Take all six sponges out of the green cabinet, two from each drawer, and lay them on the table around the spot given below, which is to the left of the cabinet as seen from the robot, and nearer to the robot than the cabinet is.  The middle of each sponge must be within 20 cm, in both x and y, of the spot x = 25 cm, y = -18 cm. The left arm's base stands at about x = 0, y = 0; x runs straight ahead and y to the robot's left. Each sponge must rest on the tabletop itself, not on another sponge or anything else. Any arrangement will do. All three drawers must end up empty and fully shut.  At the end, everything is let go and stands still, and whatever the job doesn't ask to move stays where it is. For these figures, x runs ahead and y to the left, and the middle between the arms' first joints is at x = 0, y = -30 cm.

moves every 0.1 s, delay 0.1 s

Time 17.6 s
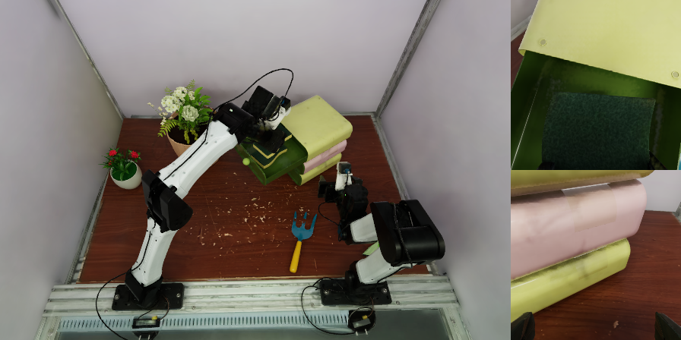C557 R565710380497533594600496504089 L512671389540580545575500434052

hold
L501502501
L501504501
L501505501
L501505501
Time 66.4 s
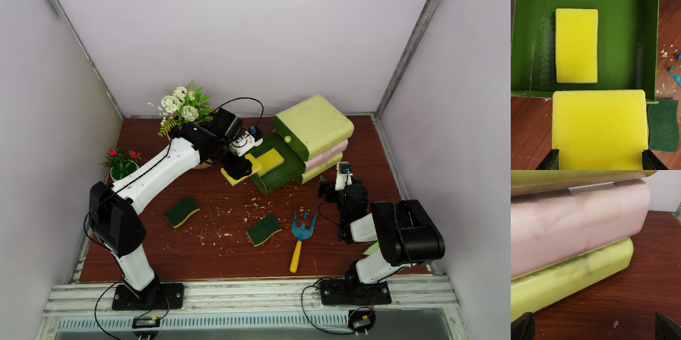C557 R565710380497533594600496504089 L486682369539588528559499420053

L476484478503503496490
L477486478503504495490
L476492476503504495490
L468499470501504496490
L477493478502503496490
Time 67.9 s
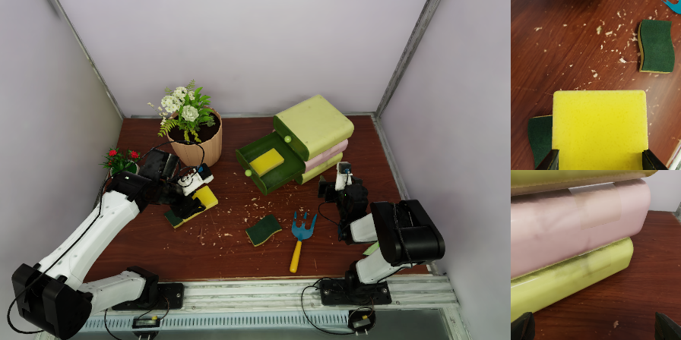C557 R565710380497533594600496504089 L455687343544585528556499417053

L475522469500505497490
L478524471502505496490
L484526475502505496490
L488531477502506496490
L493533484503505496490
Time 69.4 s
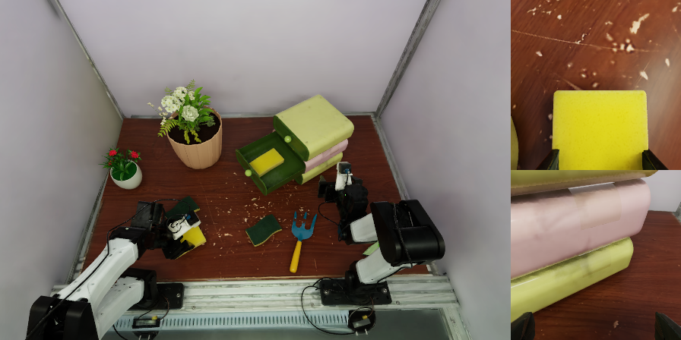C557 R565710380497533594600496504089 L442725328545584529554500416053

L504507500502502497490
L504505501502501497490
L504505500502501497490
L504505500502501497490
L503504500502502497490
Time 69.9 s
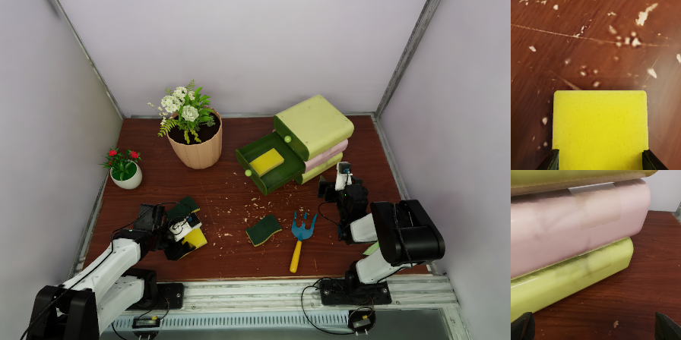C557 R565710380497533594600496504089 L442728328545584529554500416053

L503502500502502497536
L503499499501501497536
L503498499501501497523
L503498498501501497500
L503498498501501497500
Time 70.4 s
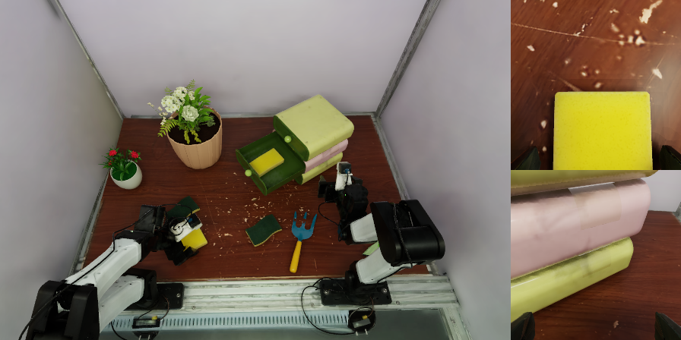C557 R565710380497533594600496504089 L442730328546584529554501416087

L503498497500501497500
L503498498
L502498499
L501499498
hold
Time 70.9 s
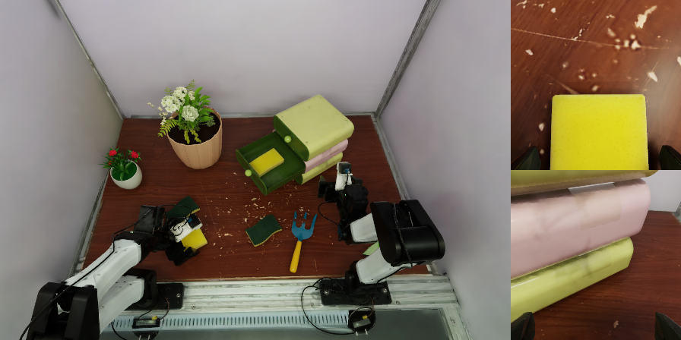C557 R565710380497533594600496504089 L443729328548583530553500415087

hold
L500501498
L499502498
L499501499
hold
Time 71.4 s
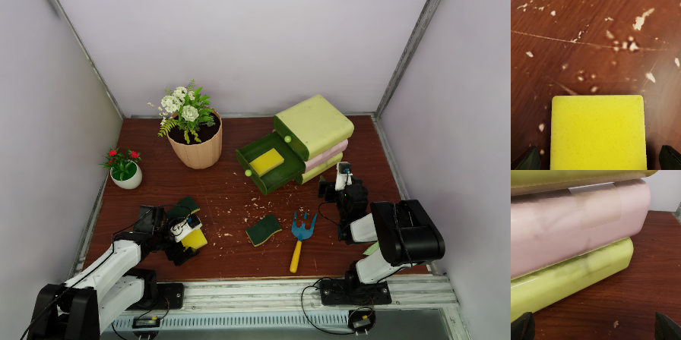C557 R565710380497533594600496504089 L443729328548582530553500415087

hold
hold
hold
hold
hold
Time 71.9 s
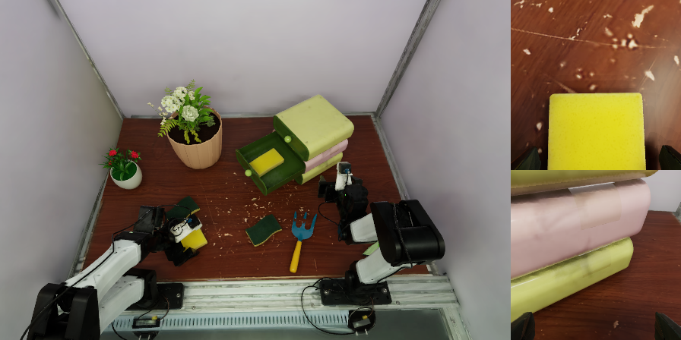C557 R565710380497533594600496504089 L443729328548583529553499415087

L500488501
L500476502
L502454506
L504437509501499501500
L508431508498498501500
L511433505494496503500
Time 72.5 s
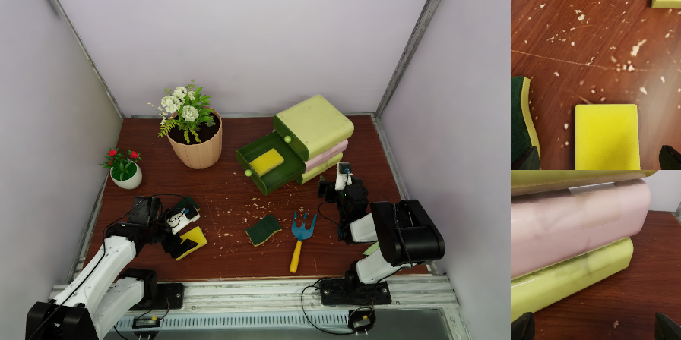C557 R565710380497533594600496504089 L444714331549581533553502415087

L517441509492494504500
L521446515491492505500
L522461521492491505500
L522473525494490504500
L521480526496490504500
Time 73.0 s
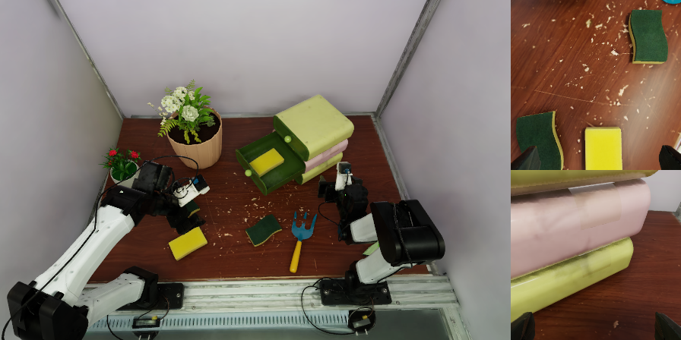C557 R565710380497533594600496504089 L454691339547584528553498415087

L515483520498491503500
L518486525500492502500
L522490527500493502500
L529491533500494502500
L524491528502494502500
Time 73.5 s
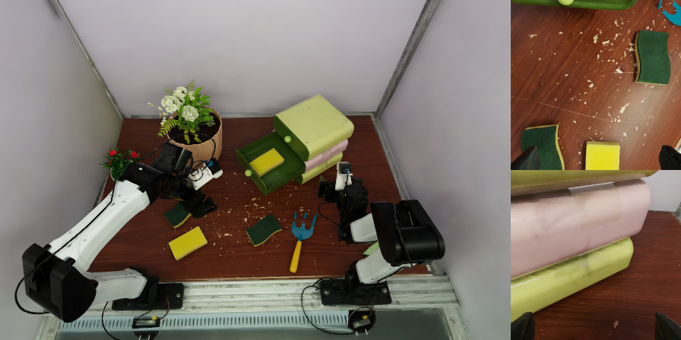C557 R565710380497533594600496504089 L463687348542588524558494419087

L524491530503494501500
L526491532504494501500
L532491539503494501500
L526493532503495500500
L526493531503495500500
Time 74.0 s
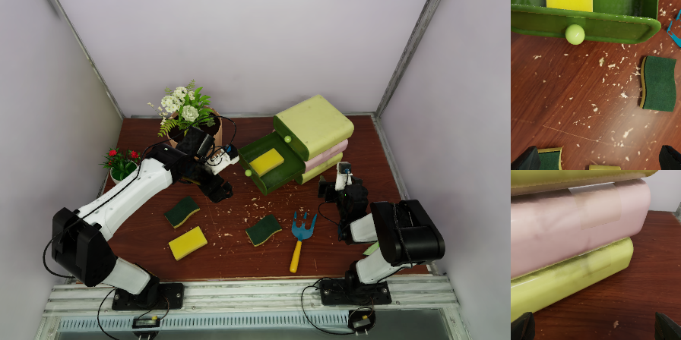C557 R565710380497533594600496504089 L472687358539589524561494421087

L527492531503495500500
L534492536503495501500
L526496528502495501500
L524498526501495502500
L525497526501495502500
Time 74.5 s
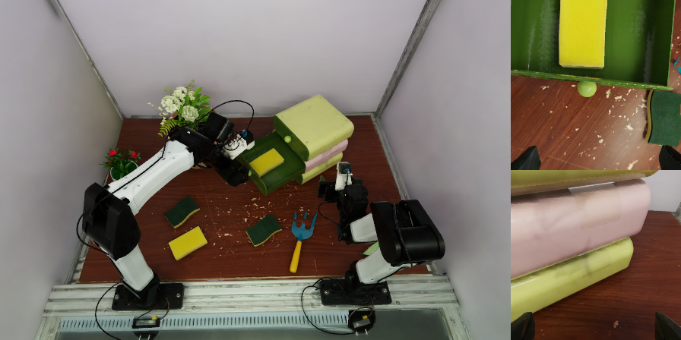C557 R565710380497533594600496504089 L483687371538589525564494423087

L532495533501495502500
L525498524501496502500
L523502523500496503500
L523504523499496503500
L530503530500495503500
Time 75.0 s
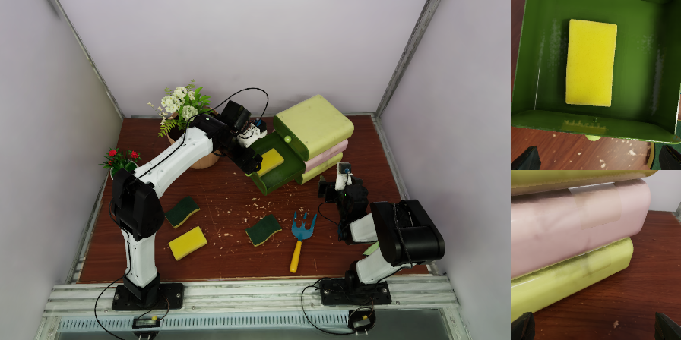C557 R565710380497533594600496504089 L493686381537589526565495425087

L522505521500496503500
L517516515499496503500
L513521512499497503500
L515522516500497502500
L512517513501498502500
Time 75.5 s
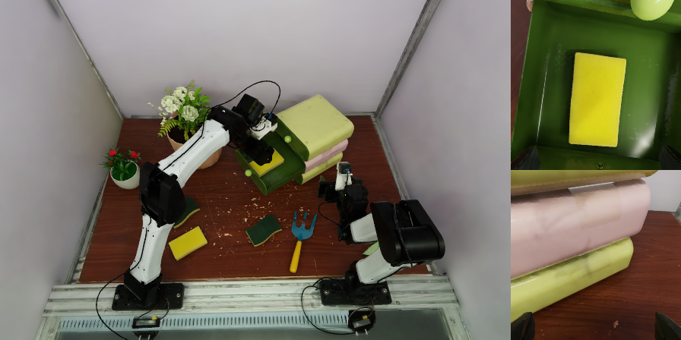C557 R565710380497533594600496504089 L501691391535590525567494426087

L510515510
L509511508502498501500
L510509510503498500500
L511510511503498500500
L511509510504498499500
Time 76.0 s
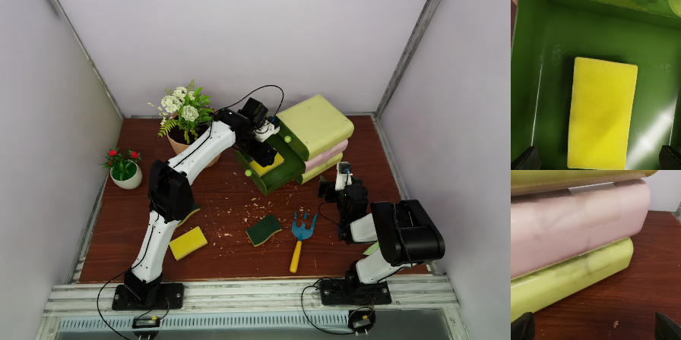C557 R565710380497533594600496504089 L502697392534591523568493427087

L510508510504498499500
L510507509504498499500
L509510508503498500500
L508513507
L507513506
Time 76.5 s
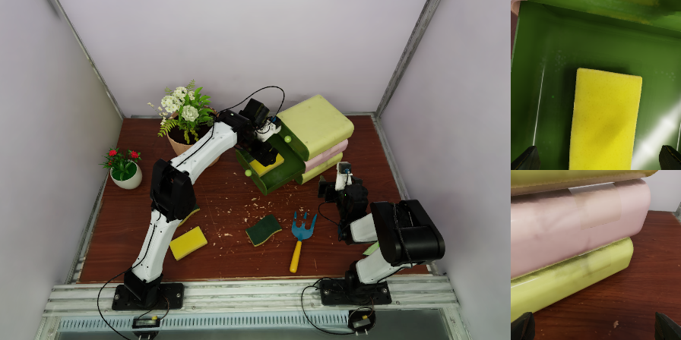C557 R565710380497533594600496504089 L504699395535590525568494427087

L506510505
L506507504
L505506504
L505506503
L505506503
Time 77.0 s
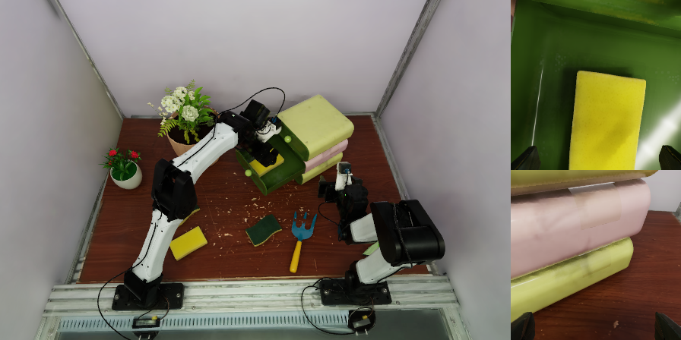C557 R565710380497533594600496504089 L504700395535590525568494427087

L504506503
L503505502
L501502501
hold
L500498500
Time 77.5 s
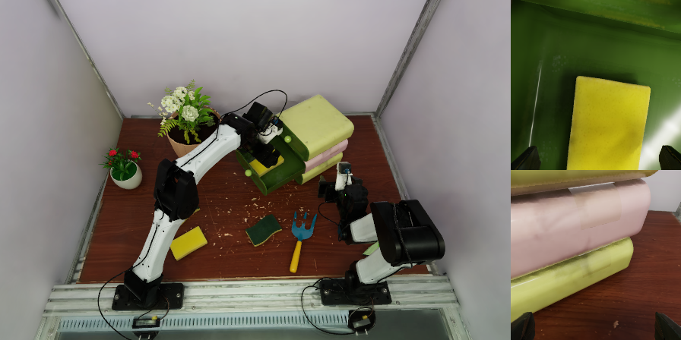C557 R565710380497533594600496504089 L505702396534590526569495428087

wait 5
L500498500
L500498500
L501504500
L502511500
L503516501
L504516502
L505512504
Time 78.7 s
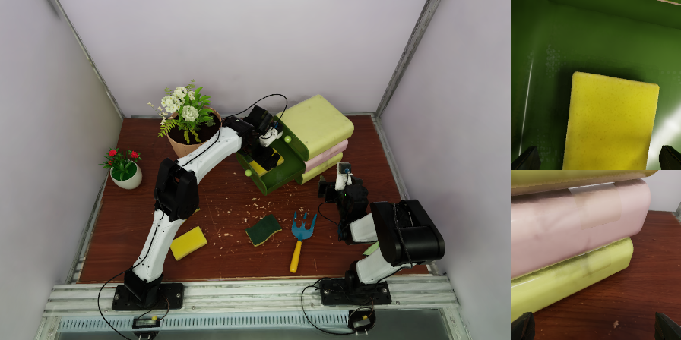C557 R565710380497533594600496504089 L505706395533591525569495428087

L505512505
L504508504502500498494
L504505504501500498494
L503503503501500498489
L503499503501500498492
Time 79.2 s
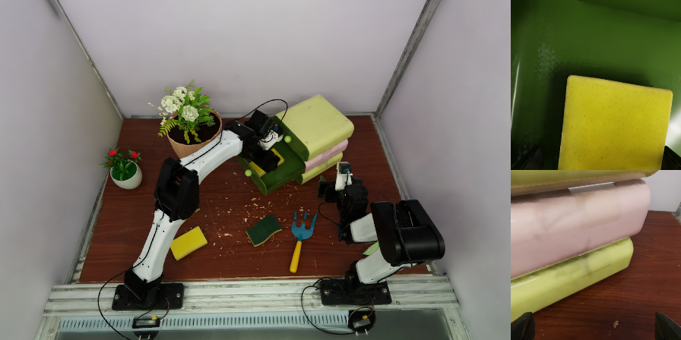C557 R565710380497533594600496504089 L506710396533591526569495428080

L502500502501500499491
L502500501500500499495
L501501501500500499473
L501501500500500499475
L500501500500500500486
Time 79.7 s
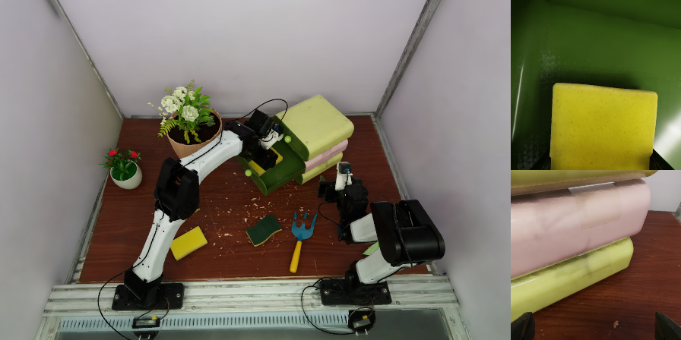C557 R565710380497533594600496504089 L507710397534590527569496428053

L500500500499500500493
L500499500499500500493
L500499500499500500493
L500486501501502497490
L500473502503504494490
L501454496504506496490
